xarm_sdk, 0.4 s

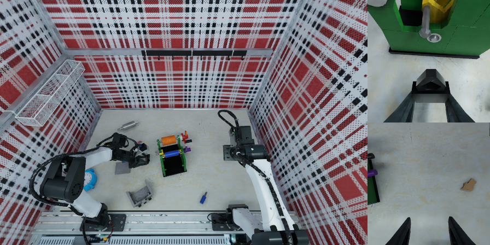R 256 -297 202, 50 1 -87, 1 -100 0, 50. L 298 145 49, 16 -72 -67, -96 -28 7, 40. Camera -124 -71 879, 65 0 -76, 0 -100 0
right.set_servo_cartesian([255.9, -297.5, 202.2, 180.0, -29.7, 0.7])
right.set_gripper_position(454)
left.set_servo_cartesian([298.3, 145.1, 49.2, 174.4, -47.3, -69.9])
left.set_gripper_position(360)

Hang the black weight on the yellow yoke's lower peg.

right.set_servo_cartesian([255.8, -297.5, 202.1, 180.0, -29.7, 0.7])
right.set_gripper_position(464)
left.set_servo_cartesian([313.9, 131.3, 69.0, 180.7, -51.8, -76.5])
left.set_gripper_position(0)
